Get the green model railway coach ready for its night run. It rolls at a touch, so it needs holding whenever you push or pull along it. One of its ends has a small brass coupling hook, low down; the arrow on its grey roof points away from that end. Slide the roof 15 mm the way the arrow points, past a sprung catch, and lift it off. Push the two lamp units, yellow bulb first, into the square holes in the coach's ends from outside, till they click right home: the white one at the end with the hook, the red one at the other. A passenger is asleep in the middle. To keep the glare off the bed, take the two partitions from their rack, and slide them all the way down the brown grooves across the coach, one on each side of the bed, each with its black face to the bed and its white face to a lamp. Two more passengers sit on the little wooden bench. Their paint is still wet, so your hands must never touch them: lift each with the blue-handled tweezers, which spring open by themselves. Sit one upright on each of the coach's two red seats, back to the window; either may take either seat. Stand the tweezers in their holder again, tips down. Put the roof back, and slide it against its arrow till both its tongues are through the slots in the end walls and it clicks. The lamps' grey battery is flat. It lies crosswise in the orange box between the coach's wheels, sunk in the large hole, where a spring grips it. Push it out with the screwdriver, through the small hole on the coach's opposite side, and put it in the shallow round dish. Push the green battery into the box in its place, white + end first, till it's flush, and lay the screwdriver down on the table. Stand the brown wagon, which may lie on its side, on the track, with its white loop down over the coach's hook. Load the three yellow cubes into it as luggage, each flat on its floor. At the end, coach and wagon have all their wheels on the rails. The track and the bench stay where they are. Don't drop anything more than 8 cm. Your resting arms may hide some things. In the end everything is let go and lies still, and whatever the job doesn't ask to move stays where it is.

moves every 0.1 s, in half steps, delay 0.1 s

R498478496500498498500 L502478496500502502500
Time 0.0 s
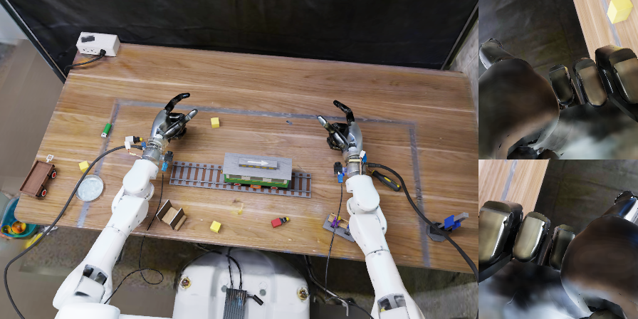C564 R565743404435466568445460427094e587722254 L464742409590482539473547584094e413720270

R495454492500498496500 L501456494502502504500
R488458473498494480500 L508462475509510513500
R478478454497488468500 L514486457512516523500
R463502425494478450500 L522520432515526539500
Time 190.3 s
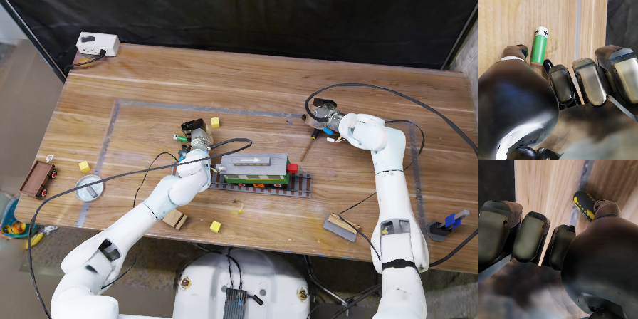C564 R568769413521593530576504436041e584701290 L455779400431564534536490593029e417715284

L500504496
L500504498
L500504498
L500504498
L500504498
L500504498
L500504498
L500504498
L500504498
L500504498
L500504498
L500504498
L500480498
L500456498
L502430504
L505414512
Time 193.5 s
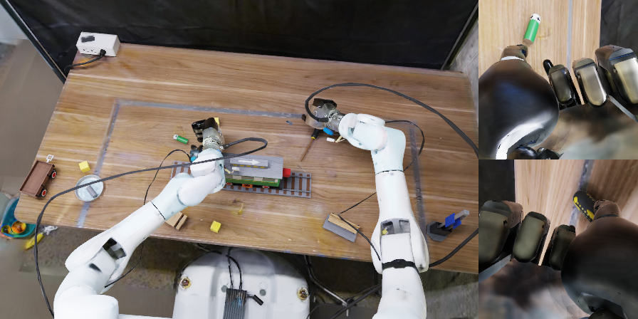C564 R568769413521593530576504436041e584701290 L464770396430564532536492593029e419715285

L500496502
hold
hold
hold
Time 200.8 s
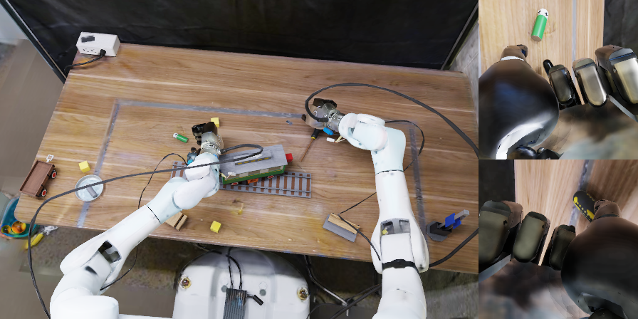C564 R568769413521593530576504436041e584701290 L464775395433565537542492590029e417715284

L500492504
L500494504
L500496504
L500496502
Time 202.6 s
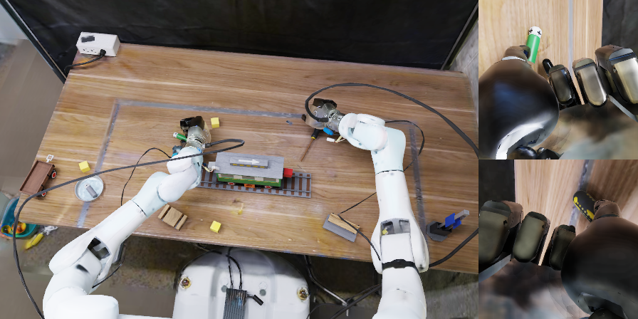C564 R568769413521593530576504436041e584701290 L453778403436565541545489588023e412713284

L501518490496502502486
L499518492496502502486
L499518490
L499518490
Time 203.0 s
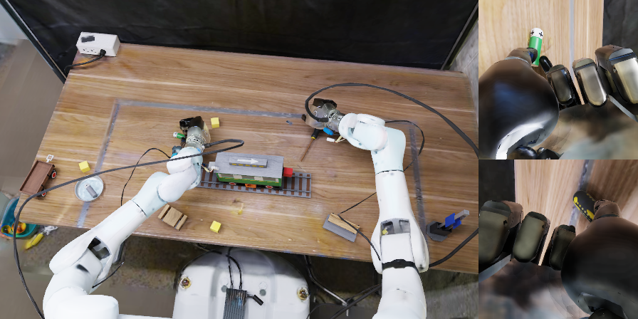C564 R568769413521593530576504436041e584701290 L454778403436565541546489588006e412713284

L499518490
L499518488
L499518488
L499518488
L499518488
L499518488
L501518488
L501518488
L499518488
L499518488
L499518488
L499518488496502502526
L499518488496502502526
L499518488496500502514
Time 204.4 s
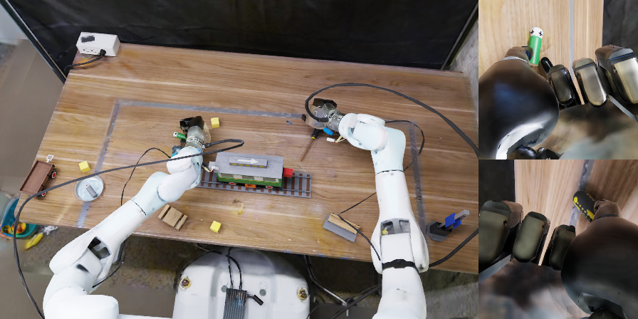C564 R568769413521593530576504436041e584701290 L454778403436565541546490588028e412713284

L499516488
L499512492
L502506496
L502504496
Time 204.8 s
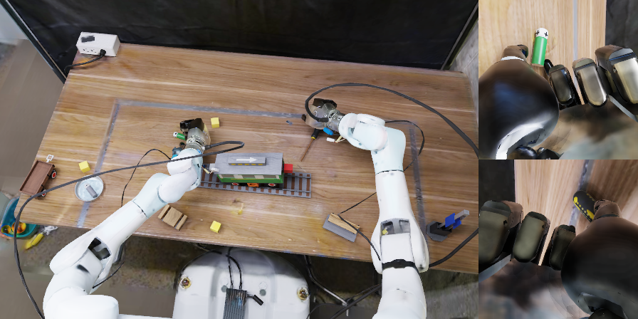C564 R568769413521593530576504436041e584701290 L453779402436565540546491588029e412713284

L500504498
L500504498
L502504498
L500504496
L500504498
L502504498
L502504498
L500504498
L500504498
L500504496
L500504496
L502504498
L502504498
L502500498
L502498500
L504496500
L506494501
L508492501
L510490501
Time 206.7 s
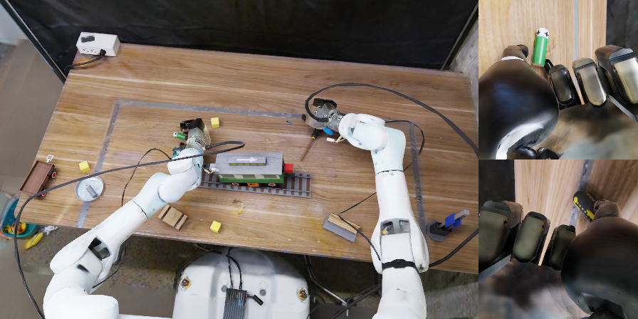C564 R568769413521593530576504436041e584701290 L454779402435565540546492588029e412713284

L510490503
L510490503
L508490503
L508488503
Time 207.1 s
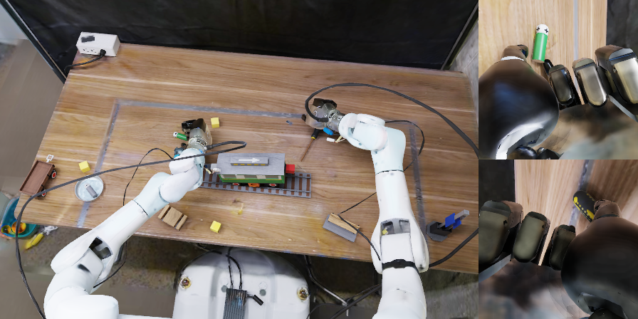C564 R568769413521593530576504436041e584701290 L455779402435565540546492588029e413713285

L508488503
L508488505
L508488505
L506488505
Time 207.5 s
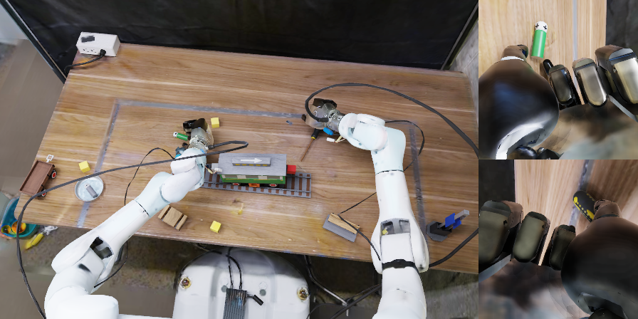C564 R568769413521593530576504436041e584701290 L456778401435565540546492588029e413713285

L506488505
L506488505
L506484505
L506480505
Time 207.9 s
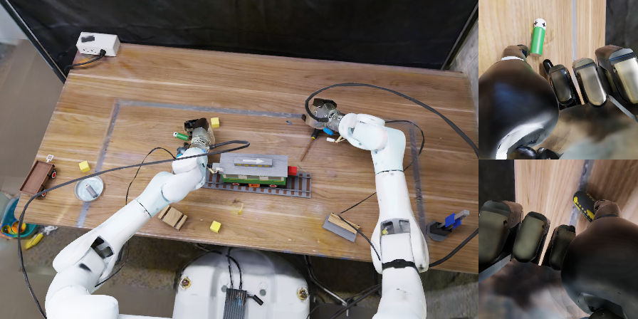C564 R568769413521593530576504436041e584701290 L457778401435565540546492588029e413713285

L504476506
L503474506
L503474508
L501478510
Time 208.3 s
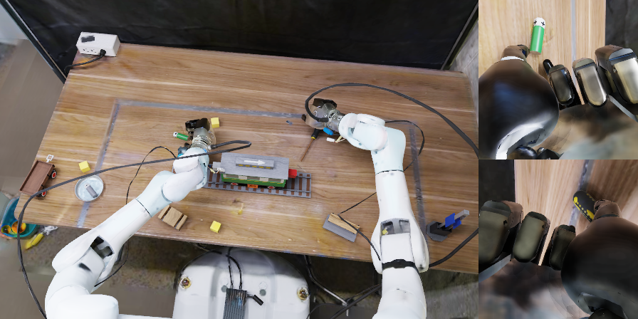C564 R568769413521593530576504436041e584701290 L458776400435565539547493588029e413713285

L501482512
L499484510
L501484510
L501488508
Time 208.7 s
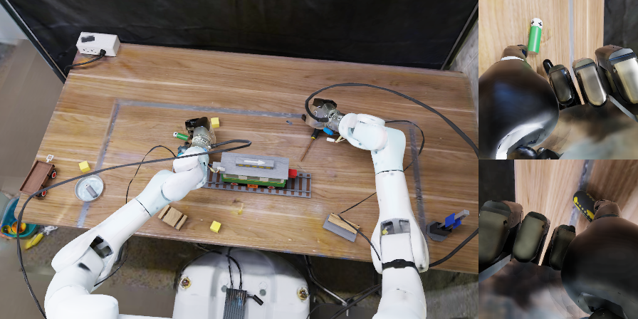C564 R568769413521593530576504436041e584701290 L458775401435565540547492588029e413713285

L501492506
L500496504
hold
hold
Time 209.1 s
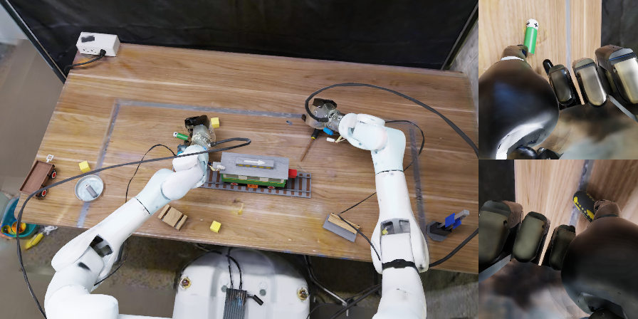C564 R568769413521593530576504436041e584701290 L458774402435565540546492588029e412712286

hold
L500478500
L500456500498500496500
L498454504495500484500
L493464507490500473500
L484482505482500459500
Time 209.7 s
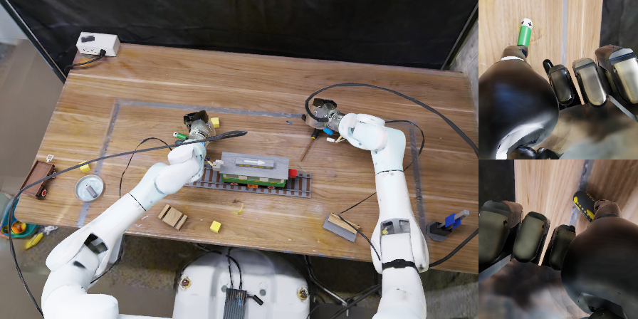C564 R568769413521593530576504436042e584701290 L459768401443574536546492589029e409710286

L480492506477498448500
L471498509475496444500
L467500509473496442500
L467502509473496444500
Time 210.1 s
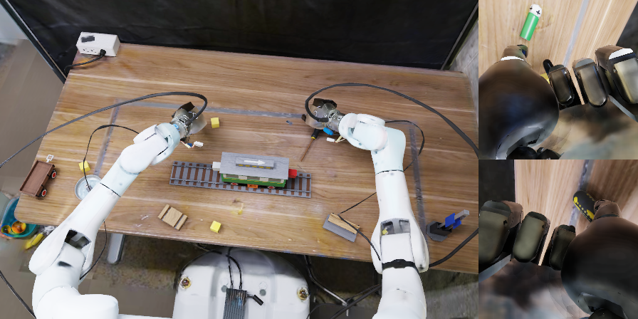C564 R568769413521593530576504436042e584701290 L459767401480596520542490590029e404705287

L465500511473494446500
L473500510478496458500
L477502510485496471500
L490500505493498485500
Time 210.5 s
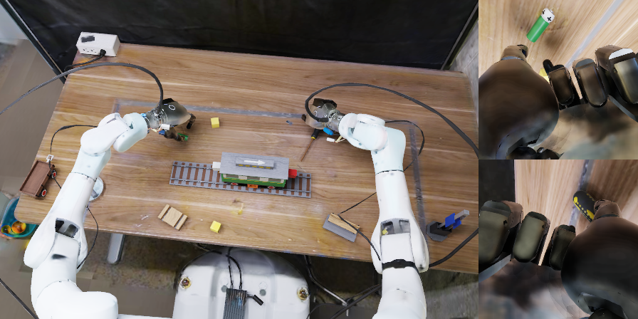C564 R568769413521593530576504436042e584701290 L455767402510599505538491592029e403701291

L494502503
hold
hold
hold
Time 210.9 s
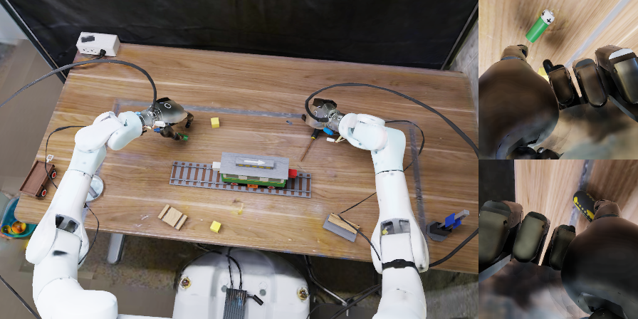C564 R568769413521593530576504436042e584701290 L454767402512599504537492593029e404700293

hold
L492522505
L487540509500498500500
L483544508
L488534505500498502492
L491528507500498502492
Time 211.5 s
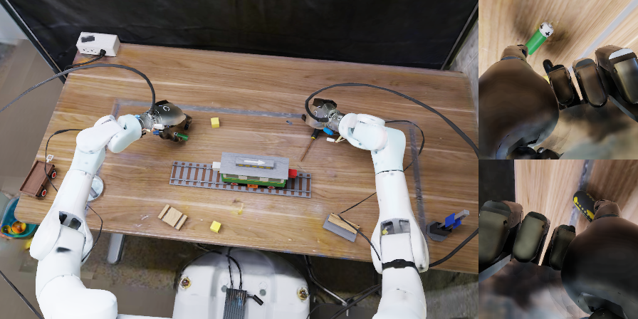C564 R568769413521593530576504436042e584701290 L451774404512599505536491593028e406700295

L492524505
L492520505
L492516505500498500500
L494514503
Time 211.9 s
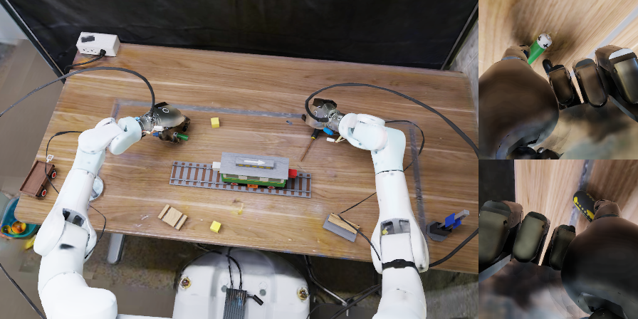C564 R568769413521593530576504436042e584701290 L450777405512599505535491593024e408700296

L498516500
L500518498
L500512498
L498506498
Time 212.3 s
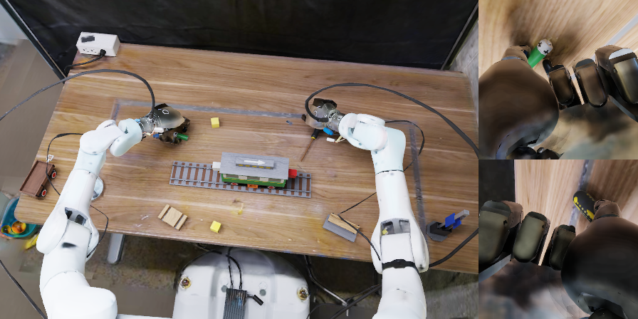C564 R568769413521593530576504436042e584701290 L450780406512599505534491593024e408700297

L498504498
L498506498498500502484
L498510498498500502484
L500506500500500500495
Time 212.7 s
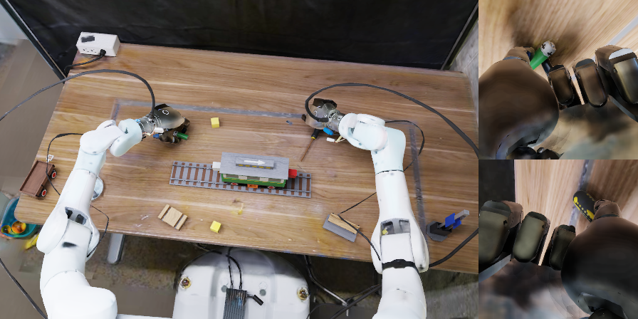C564 R568769413521593530576504436042e584701290 L450780406512599505534491593014e409700297

L500506498500500500495
L498506496498500500495
L498506496
L498506496
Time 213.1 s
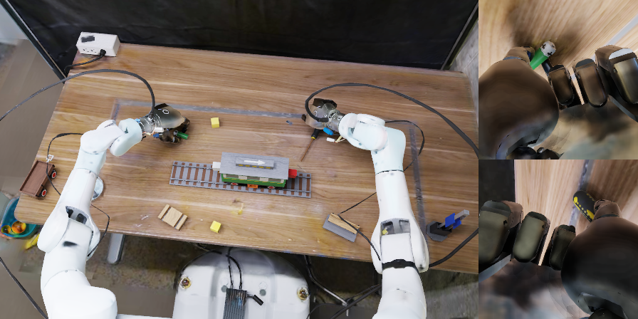C564 R568769413521593530576504436042e584701290 L450780406513599505534491594014e409700298

L500506496
L500504496
L500504496
L500504496
L500504496
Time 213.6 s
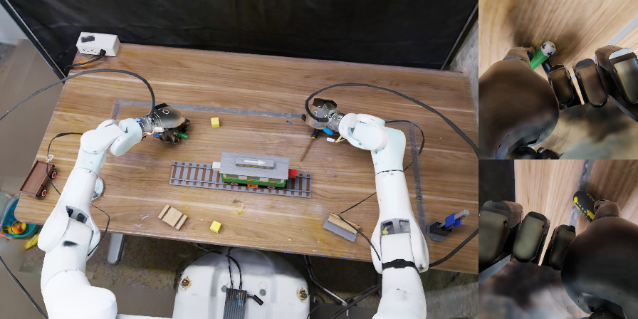C564 R568769413521593530576504436042e584701290 L450780406513599505534491594014e408700297

L500504496
L500504496
L500504498
L500504498
L498502498
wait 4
L500476496
L499452494
L498440482504504500490
L498434474506504499490
L494460434504508500490
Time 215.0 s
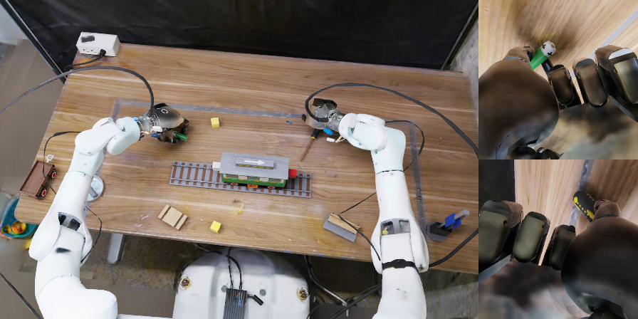C564 R568769413521593530576504436042e584701290 L449773400511599503536493593014e402701290

L496478404504512498490
L492492380502516498490
L493494372502516500490
L495492370502516500490
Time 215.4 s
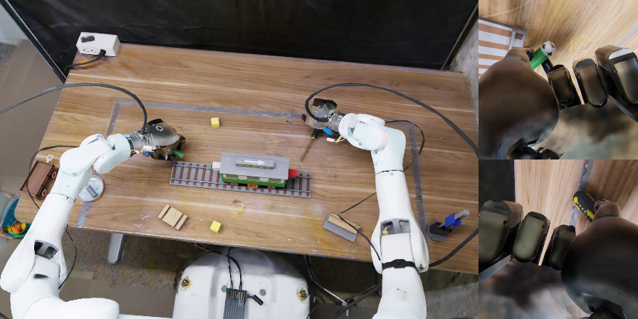C564 R568769413521593530576504436042e584701290 L448771378511599502545493589014e391701274

L499494370502516498490
L520494386502516498490e452462426
L541494398502516500490e465468445
L580492421502518498490
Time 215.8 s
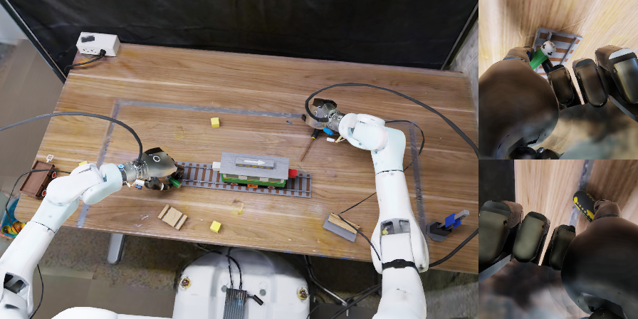C564 R568769413521593530576504436042e584701290 L451771355512599501554493584014e383698260

L605490437502518498490
L625486455502518498490
L635486462504518496490
L638482470504516496490
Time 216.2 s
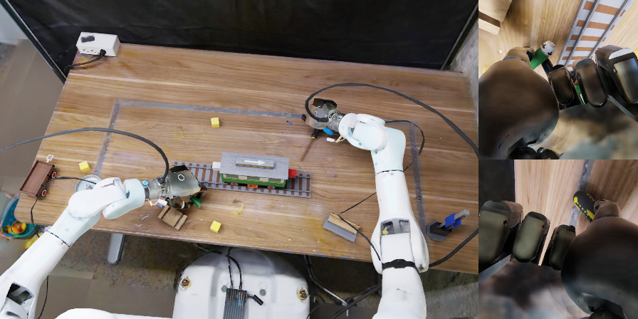C564 R568769413521593530576504436042e584701290 L472772343511599499564494576014e385701258

L636480472504516496490
L613482480504514496490
L591486486504510496490
L554510497504506498490
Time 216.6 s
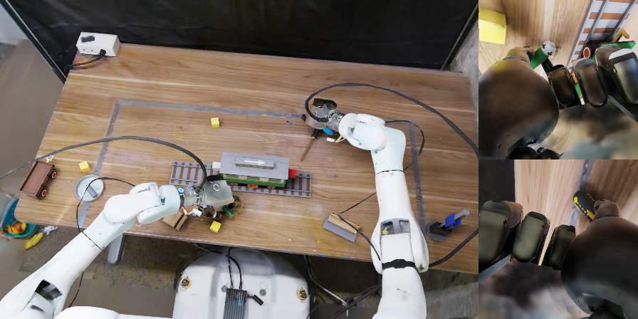C564 R568769413521593530576504436042e584701290 L493772336511599498571493571014e393709261

L532530501504504496490
L511538507
L507532507
L505512510
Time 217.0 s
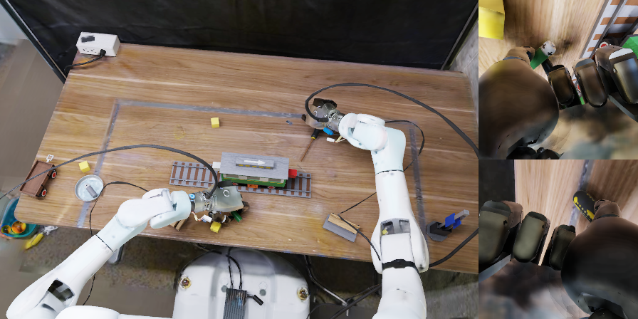C564 R568769413521593530576504436042e584701290 L496780335512599499572492569014e396712261

L503498510
L499498510
L499496510
L499498508
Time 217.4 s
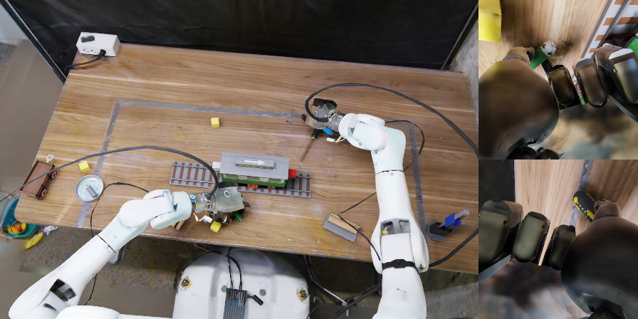C564 R568769413521593530576504436042e584701290 L497780336513599499572491569014e397713262

L499498506
L500498504
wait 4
L500494500500500500521
L500490500500500500521
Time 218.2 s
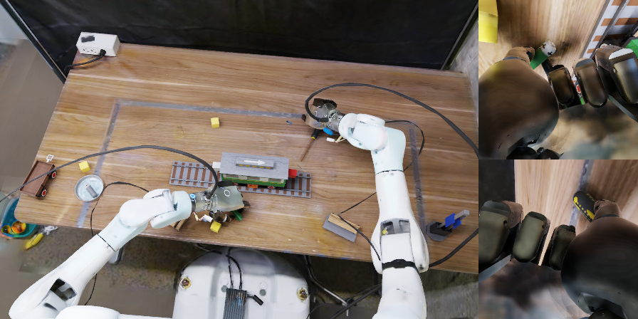C564 R568769413521593530576504436042e584701290 L497780336513599499572491569015e397713262

L502490500500500500516
L502494498
L504494500
L504496500
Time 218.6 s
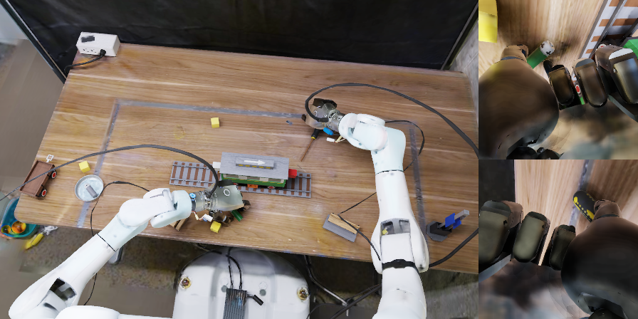C564 R568769413521593530576504436042e584701290 L496780337512599500571492569029e397713262

L504496500
L502494498
L502496500
hold
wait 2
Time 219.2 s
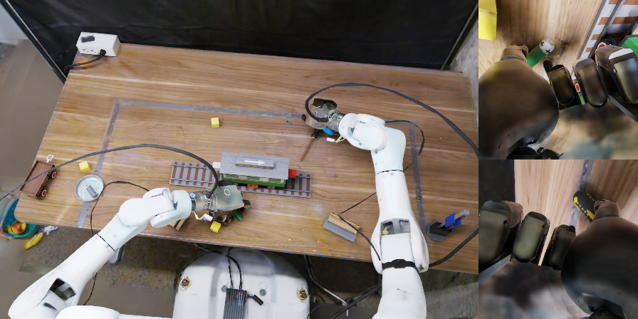C564 R568769413521593530576504436042e584701290 L497779336513599500572491569029e397713261

hold
L502494498511500511500
L504486496522500522500
L515480483535502533500
L518482474544502540500
L531484465546502542500
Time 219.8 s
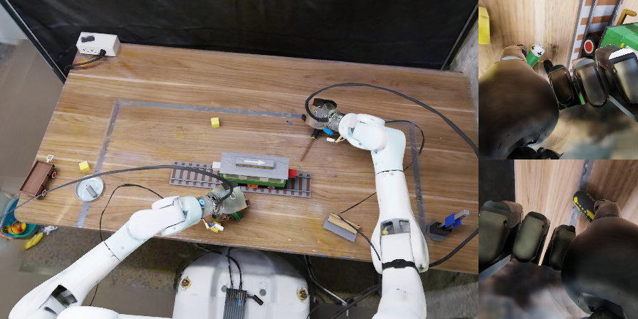C564 R568769413521593530576504436042e584701290 L495776339487596525573492568029e399715258

L533494461546502544500
L533500459544504542500
L532504457542504541500
L527508464531504531500
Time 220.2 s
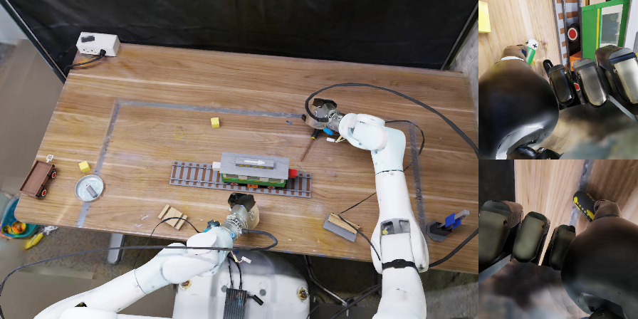C564 R568769413521593530576504436042e584701290 L497774337458571557575492566029e407722253

L523514466518504523500
L509510483509500513500
L507506489
L502502498
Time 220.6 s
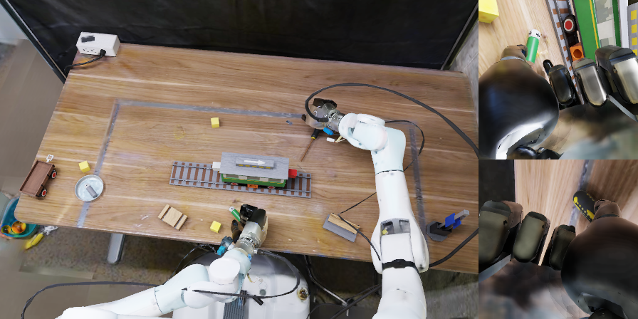C564 R568769413521593530576504436042e584701290 L500776332452562562577495564029e412725250

hold
hold
L500508502500500500491
L498516502500500500491
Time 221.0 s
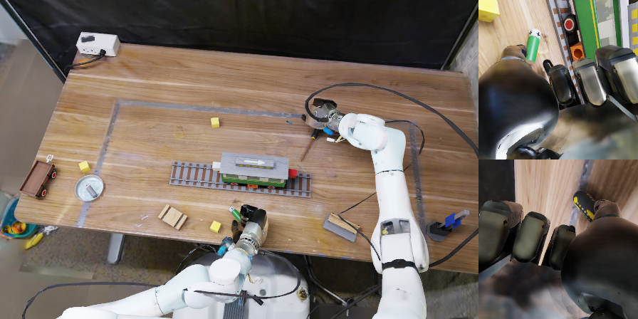C564 R568769413521593530576504436042e584701290 L500776333452562562576495564028e412725250

L498518502
L496516500
L498510500
L500510498
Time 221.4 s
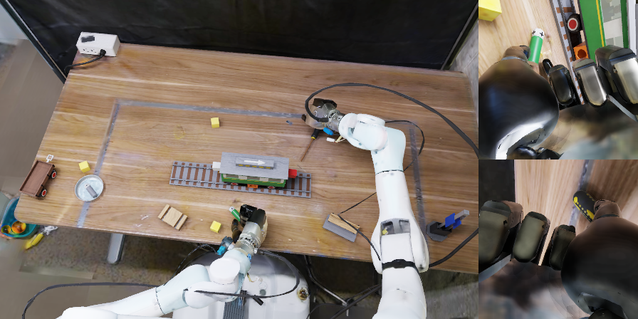C564 R568769413521593530576504436042e584701290 L500778333452561562576495564023e412725250

L500512498
L500514496
L500512496
L502510496
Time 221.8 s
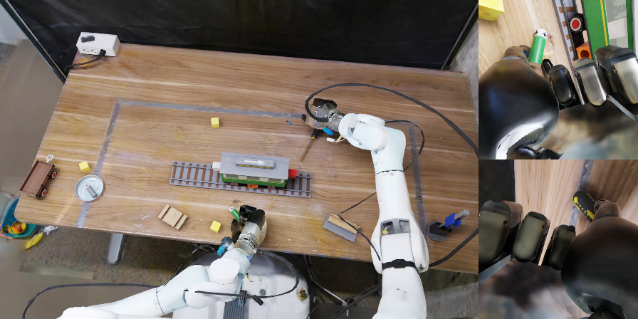C564 R568769413521593530576504436042e584701290 L499780334452561563576495564023e413725250

L502506496
L500504496
L500504496
L502504496
L500504496
L500504496
L500504496
L500504496
L500504496
L500504496
L500504496
L500504496
L500504496498500500485
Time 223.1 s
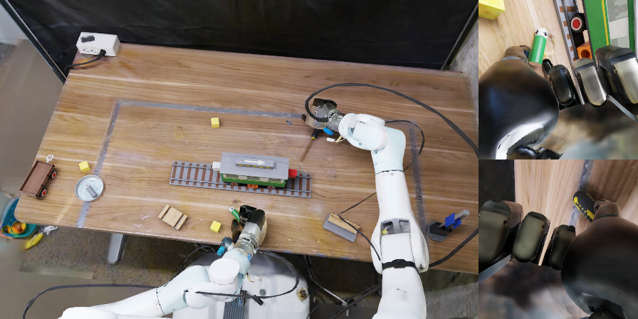C564 R568769413521593530576504436042e584701290 L500780334452561563576494564023e413725250

L500506496498500500485
L500502500500500500495
L500502500500500500495
L500502500500500500495
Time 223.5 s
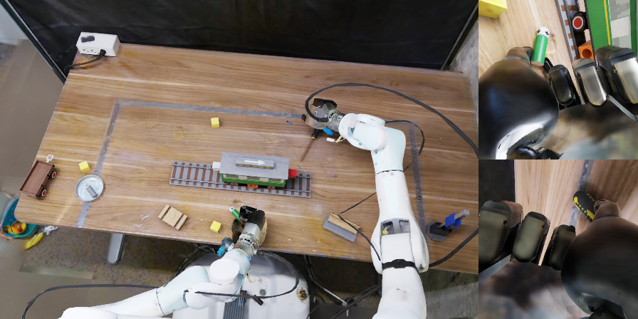C564 R568769413521593530576504436042e584701290 L500781333452562562576494564014e412725250

hold
R496480498498502500500 L500478502500504500490
R492460497496504500500 L502454502500506500490
R471462490488514503500 L507452515504520500490
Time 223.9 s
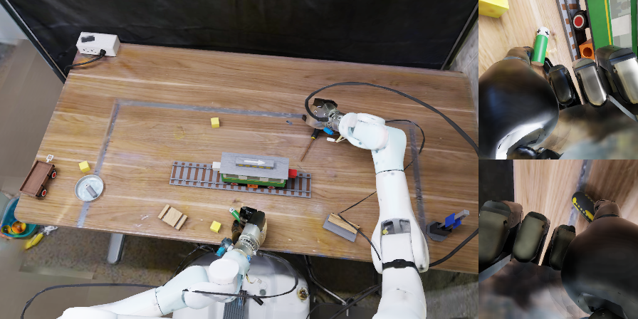C564 R568767412522594527575502434042e582701291 L500779331453563562578497562014e410723251

R450474484480524506500 L515458533508532499490
R417488471471534513500 L514476543510552501490
R396492463463544515500 L522480548510564499490
R386498458458548522500 L515482557512566501490
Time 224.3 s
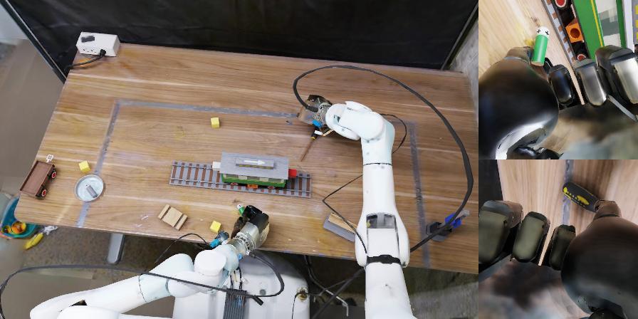C564 R559765406523597502557488418042e571700295 L505777334479562576595495531014e401716259

R382498460456550526500 L519482559512566501490
R390498461456550528500 L511484553510552501490
R394498461458548530500 L506486544508536501490
R402500460458548530500 L505486530508518501490
